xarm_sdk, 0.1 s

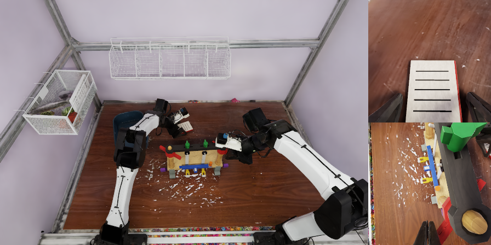R 266 -112 194, 7 55 -83, 99 -14 -1, 0. L 549 71 15, 26 -65 -71, -93 -38 1, 85. Camera -121 63 886, 63 -1 -78, -1 -100 0
right.set_servo_cartesian([265.5, -112.3, 193.8, -179.5, -33.5, 81.5])
right.set_gripper_position(0)
left.set_servo_cartesian([548.9, 71.3, 14.6, 179.5, -44.8, -67.4])
left.set_gripper_position(821)

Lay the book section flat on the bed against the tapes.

right.set_servo_cartesian([266.6, -114.1, 190.0, -179.7, -32.5, 81.1])
left.set_servo_cartesian([548.9, 71.3, 14.6, 179.4, -44.9, -67.4])
left.set_gripper_position(799)
